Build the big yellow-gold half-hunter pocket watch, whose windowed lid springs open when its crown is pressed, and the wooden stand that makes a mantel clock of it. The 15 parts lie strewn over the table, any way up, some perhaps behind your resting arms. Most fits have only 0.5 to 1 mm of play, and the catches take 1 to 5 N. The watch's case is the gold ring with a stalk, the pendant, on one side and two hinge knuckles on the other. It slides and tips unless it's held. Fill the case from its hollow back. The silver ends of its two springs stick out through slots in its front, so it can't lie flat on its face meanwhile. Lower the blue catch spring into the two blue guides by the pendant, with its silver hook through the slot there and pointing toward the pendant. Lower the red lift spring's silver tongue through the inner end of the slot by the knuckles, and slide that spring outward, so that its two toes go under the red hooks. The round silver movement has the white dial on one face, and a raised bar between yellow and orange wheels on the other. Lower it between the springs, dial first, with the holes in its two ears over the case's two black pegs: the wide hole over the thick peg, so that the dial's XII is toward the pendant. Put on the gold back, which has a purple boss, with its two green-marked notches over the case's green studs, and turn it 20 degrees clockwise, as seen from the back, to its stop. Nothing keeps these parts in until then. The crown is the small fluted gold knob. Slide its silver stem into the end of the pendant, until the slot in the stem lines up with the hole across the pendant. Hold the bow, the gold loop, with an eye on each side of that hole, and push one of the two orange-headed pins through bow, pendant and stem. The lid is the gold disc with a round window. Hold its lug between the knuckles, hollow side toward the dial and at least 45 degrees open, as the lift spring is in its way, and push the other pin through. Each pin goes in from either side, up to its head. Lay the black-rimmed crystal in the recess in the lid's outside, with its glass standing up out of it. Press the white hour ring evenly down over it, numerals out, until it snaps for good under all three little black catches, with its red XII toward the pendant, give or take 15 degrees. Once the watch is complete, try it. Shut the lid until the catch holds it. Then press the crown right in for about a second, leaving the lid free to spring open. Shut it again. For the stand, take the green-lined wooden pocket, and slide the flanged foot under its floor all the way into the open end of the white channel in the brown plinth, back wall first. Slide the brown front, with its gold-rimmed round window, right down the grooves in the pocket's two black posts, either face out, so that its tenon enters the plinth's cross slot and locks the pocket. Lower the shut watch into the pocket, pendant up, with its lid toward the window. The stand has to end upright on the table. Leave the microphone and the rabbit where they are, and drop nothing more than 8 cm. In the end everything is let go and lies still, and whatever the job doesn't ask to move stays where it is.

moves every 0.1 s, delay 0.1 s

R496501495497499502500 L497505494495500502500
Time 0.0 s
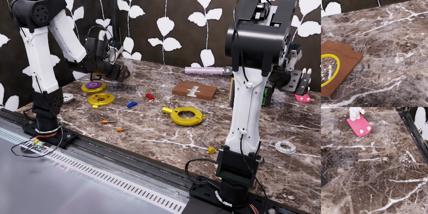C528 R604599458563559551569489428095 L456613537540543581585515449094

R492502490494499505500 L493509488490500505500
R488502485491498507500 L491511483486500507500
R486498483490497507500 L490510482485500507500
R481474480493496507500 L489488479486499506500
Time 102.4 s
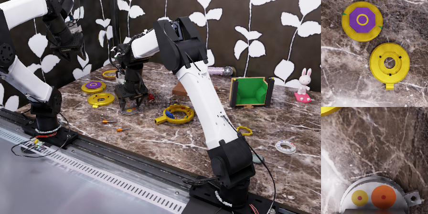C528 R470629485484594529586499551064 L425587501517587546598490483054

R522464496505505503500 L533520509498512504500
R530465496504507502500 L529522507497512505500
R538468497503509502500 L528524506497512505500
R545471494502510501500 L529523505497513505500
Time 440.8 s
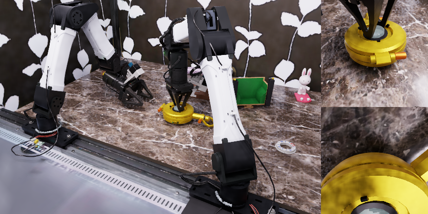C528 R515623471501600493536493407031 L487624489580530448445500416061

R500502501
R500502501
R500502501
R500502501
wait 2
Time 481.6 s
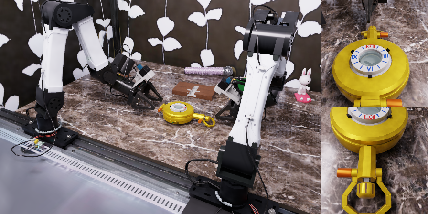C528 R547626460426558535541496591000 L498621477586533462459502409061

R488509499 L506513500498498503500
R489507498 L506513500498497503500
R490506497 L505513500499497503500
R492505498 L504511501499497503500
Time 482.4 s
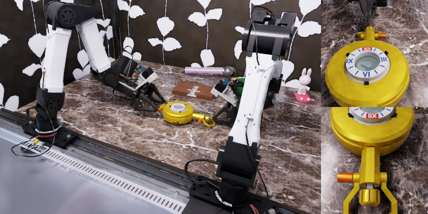C528 R544628460426558534540498591000 L500622475586533461458501409061

R495502499 L500511504499497503500
R497500500 L500509503499497503500
L500505503
L500501502
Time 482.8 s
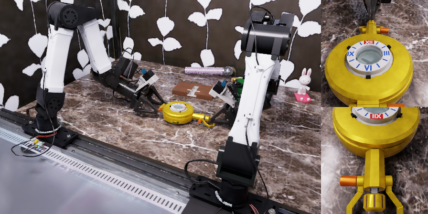C528 R543629459425558533540499592000 L500625475586535462460499409061

hold
L500500500500500500483
L500500500500500500483
L500500499500501500491
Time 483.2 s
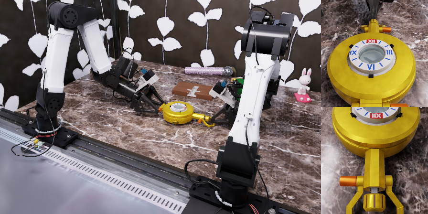C528 R543629459426558533540499592000 L500625476586536463461500408052

L500500499500501500495
L500500499500501500495
L500500499499500500495
L500500499499500500505
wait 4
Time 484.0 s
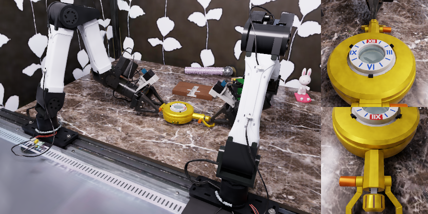C528 R543628459426558534540498592000 L500625476586536463461499408050

R498500500 L499500501
R497500501 L499500502
R496500502 L500499500500501499500
R496500503 L502497497500502498500
R495499503500499501500 L503496496501503498500
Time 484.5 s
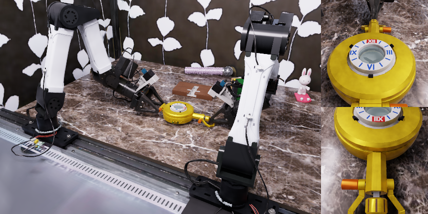C528 R542628459425558533540499592000 L500625476586535463461499408050

R493497504501499502500 L503495497501503497500
R491496504501498503500 L504494496501503497500
R489495504502498504500 L505492495501504496500
R491495504502498503500 L505492495501504496500
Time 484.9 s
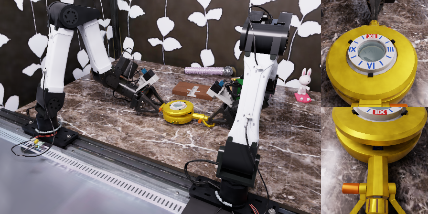C528 R541628459425558532539499592000 L500625476586535463461499408050

R489493505502498504500 L506491495502504495500
R487492505502498505500 L507490494502505495500
R487492505502498505500 L507489494502505495500
R484491505503497506500 L507489494502505495500
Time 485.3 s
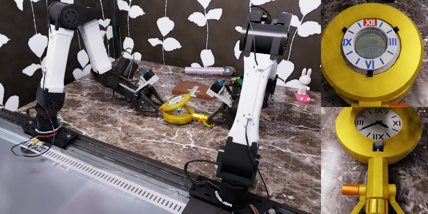C528 R541628459425558532539500592000 L500625476586535463461499408050

R482489505504497507500 L507490494502504495500
R482489505504496507500 L507490494502505495500
R482489505504496507500 L507490494502505495500
R482489505504496507500 L507490494502505495500
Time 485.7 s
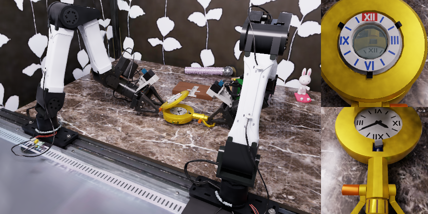C528 R541628459425558532540500592000 L500625476586535463460499408050

R482489505504496507500 L507490494502504495500
R482489505504496507500 L507490494502504495500
R482489505504496507500 L507490494502505495500
R482489505504497507500 L507490494502505495500
R482489505504497507500 L507490494502505495500
R482489505504496507500 L507490494502505495500
R482489505504496507500 L507490494502505495500
R482489505504496507500 L507490494502505495500
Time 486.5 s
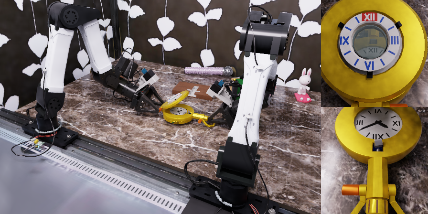C528 R541628459425558533540500592000 L500625476586535463460499408050

R482489505504496507500 L507490494502505495500
R482489505504496507500 L507490494502505495500
R482489505504496507500 L507490494502505495500
R482489505504496507500 L507490494502505495500
R482489505504496507500 L507490494502504495500
R482489505504496507500 L507490494502505495500
R482489505503496507500 L507490494502505495500
R482489505503496507500 L507490494502505495500
R486492504503497505500 L504492497502503496500
R490495503502497503500 L502495500501501497500
R495497503502498501500 L501497501501501498500
R498499502501499500500 L499499501500500499500
R501500502 L499500502
R501500502500499499500 L498500502500500500500
R504500501
R506500500
R509500499500500499500
R512501499
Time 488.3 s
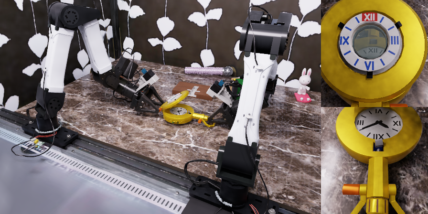C528 R541628459425558532539499592000 L500625476586535463460499408050

R511501500
R508501501
R507502501
R507503501
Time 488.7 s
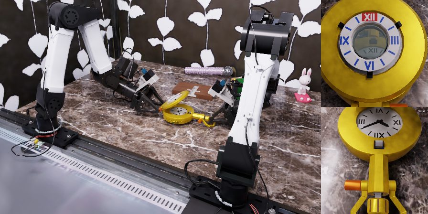C528 R542628459425558532539499592000 L500625476586535463460499408050

R507503502
R506504502
R504505500
R501506498
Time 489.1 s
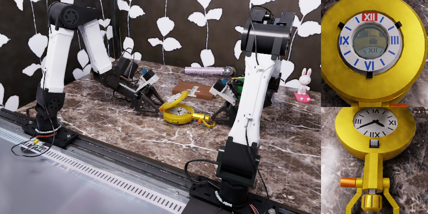C528 R543627459425558533539498592000 L500625476586535462460499408050

R501505498
R501503499
R501502499
hold
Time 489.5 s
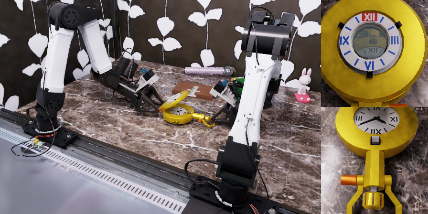C528 R543628459425558532539499592000 L500625476586535462460499408050

hold
hold
hold
hold
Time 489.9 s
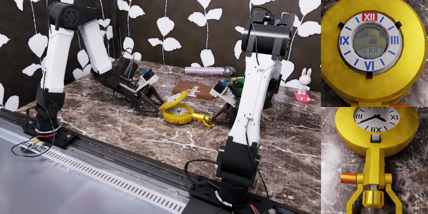C528 R544628459425558532539499592000 L500625476586535462460499408050

R500497497499501501500 L500500499500499500514
R500493494 L500500499500499500514
R502490494 L500500500500499500510
R503487495 L502498501
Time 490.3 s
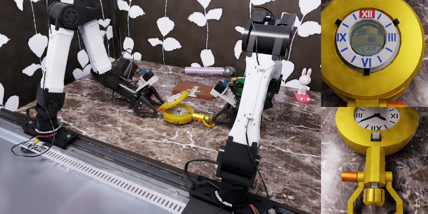C528 R544628458425558532540501592000 L499626475585536462460498408063

R503485497 L502497502
R503483500502501499500 L502498502
R504482501503501498500 L502498502
R504481501504501498500 L502498502
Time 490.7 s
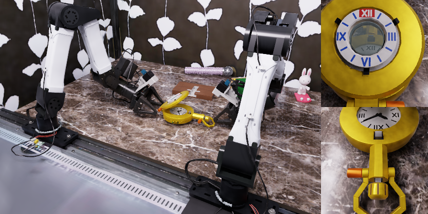C528 R545627457425558531540503591000 L499626475585535462460498408063

R504483501504501498500 L502498501
R503486501503500498500 L502499501
R501488502503500498500
R501489502503500498500
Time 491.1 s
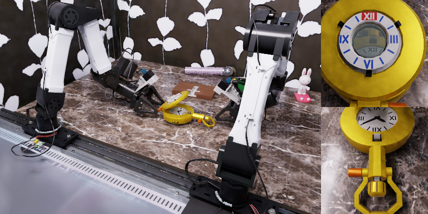C528 R546625457425558532541502591000 L500625476586535463461499408063

R500489502503500498500
R500489502503500499500
R500491502
R500495501
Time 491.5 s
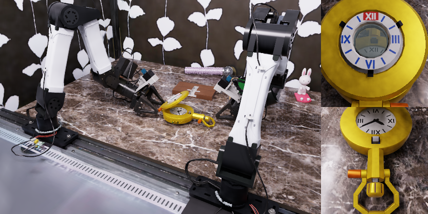C528 R546623457426559533541500591000 L500625476586535463461499408063

hold
hold
hold
hold
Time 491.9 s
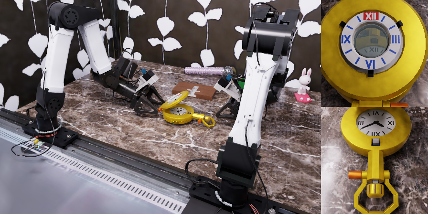C528 R546623457426559534541500591000 L500625476586535463461499408063

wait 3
R495496496493498497500 L498499501
R490492492486495494500 L497498502
R485481497485492489500 L495495503501499499500
R480472501486488485500 L493494503501498499500
R482475500489490487500 L492495503
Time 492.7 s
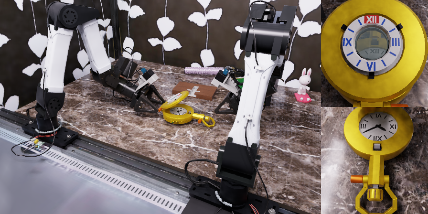C528 R544618459428565526536503593000 L500624477587535464461500408063

R483477503491491485500 L490494504501497499500
R484480504491491482500 L489493505501497499500
R487486505492493484500 L490494504
R488490504494494486500 L490499505499496503500
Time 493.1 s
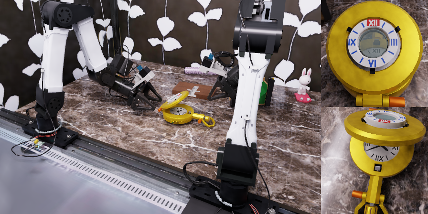C528 R538608463436575516525501597000 L497621478588534467464502407063

R492498499493496487500 L488506504496494508500
R491498501493496487500 L485512505494492512500
R489497505495495486500 L484514506494491514500
R482495508496493483500 L482510512494487517500
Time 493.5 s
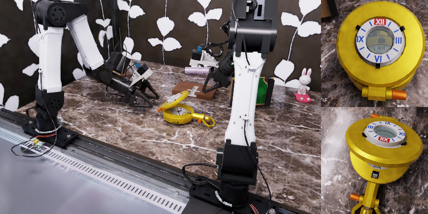C528 R535603465444582511518499598000 L495621480588537471469500405063

R478496509495491480500 L481505517494484519500
R473500515498491477500 L480500521494482520500
R472505519501491475500 L481498524495481521500
R485512513499496481500 L486503518495486517500
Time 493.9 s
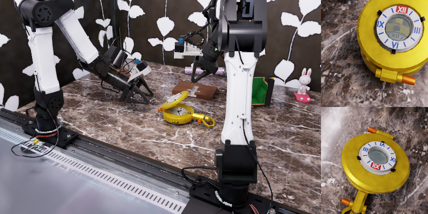C528 R525596470458590508506493600000 L490619485585549483483495402063

R485517512501497481500 L485503517494486518500
R482520513503497480500 L483504518494484519500
R478521511504495482500 L490492520497487513500
R471520510505492487500 L498482521502491505500
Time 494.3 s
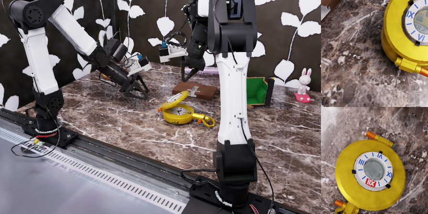C528 R517597472473596508496491600000 L487618490579561493498491400063

R486519508504496492500 L500487514501495502500
R501520507502499494500 L499495508500497502500
R510522504501501495500 L498500504
R512521502500502496500 L499499504
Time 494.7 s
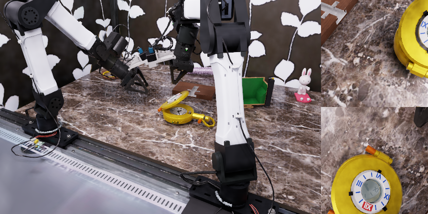C528 R511600472478597509489488599000 L487614493578563498503493400063

R513518502501502496500 L499498504
R514513504502501497500 L500498504
R513511504503500497500 L500497504
R512510504504500498500 L501498503
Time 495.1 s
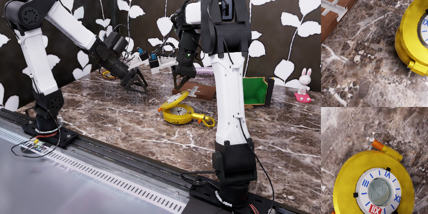C528 R514604471479598506490491599000 L486614494577564498504492400063

R512511503505500498500
R511511503505500498500
R511512504505500498500
R511513504505499498500
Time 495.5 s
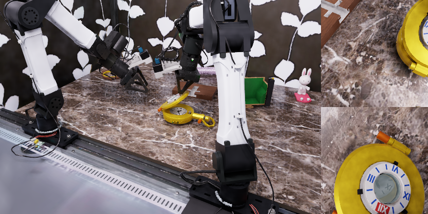C528 R517608470480598507490491599000 L487614494577564499504492400063

R512516503505500498500
R512519502504500498500
R512520502504500498500
R511521502503500498500
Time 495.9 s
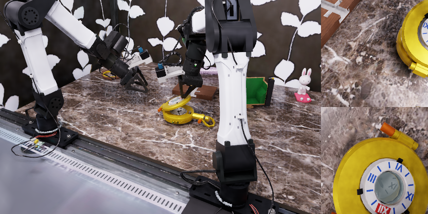C528 R519612469480598508490490599000 L487614494577564498504492400063

R509520501503500498500
R508519501503500498500
R507517501503500498500
R506516502503500498500
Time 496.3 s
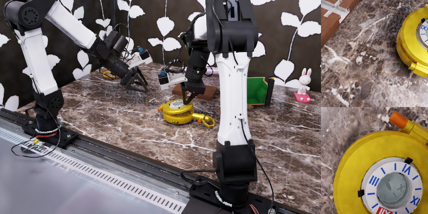C528 R521617468480598508490490599000 L487614494577564498504492400063

R506515500502500498500
R506515498500500497500
R506512498
R506513497499500497500
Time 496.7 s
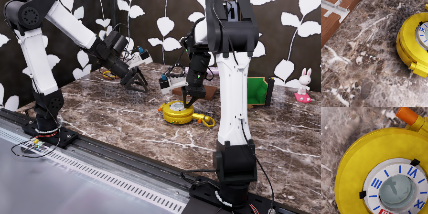C528 R522620467480598508490490599000 L487614494577564498504492400063

R506515496498500497500
R507516495498500497500
R507517494497501496500
R507519493496501496500
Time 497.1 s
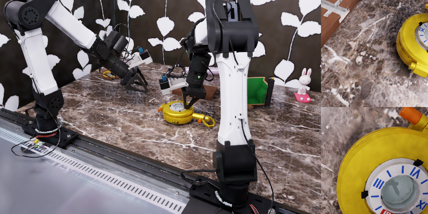C528 R522621467480598507490491599000 L487614494577564498504492400063

R507520492496501496500
R507520492496501496500
R507519492496501496500
R507518492496500496500
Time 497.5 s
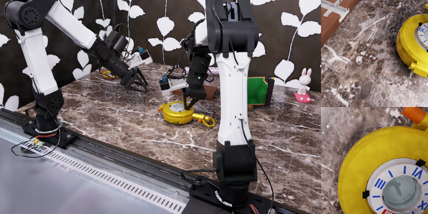C528 R522621466480598507490491599000 L487614494577564498504492400063

R507518492496500496500
R507518492496500496500
R507518492495501496500
R506515494496500496500
R505515495496500497500
